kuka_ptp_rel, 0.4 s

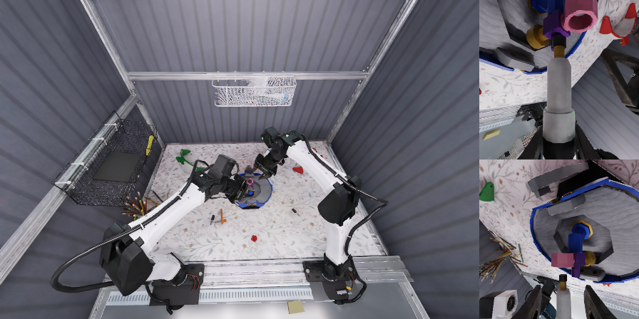R joints 29 120 121 -78 -26 55, 352 -24 186, -4 49 -87, -38 -81 -44, 42. L joints -36 84 70 -38 32 -89, 253 9 203, 12 -73 -67, 61 -48 63, 27. Camera -59 56 792, 64 -1 -77, -2 -100 -1

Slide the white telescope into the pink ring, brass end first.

R: PTP_REL {A1 0.00, A2 0.26, A3 0.40, A4 -0.19, A5 -0.09, A6 0.09}
R: GRIP(41.5)
L: PTP_REL {A1 0.24, A2 0.31, A3 0.18, A4 0.42, A5 0.40, A6 -1.54}
L: GRIP(15.4)
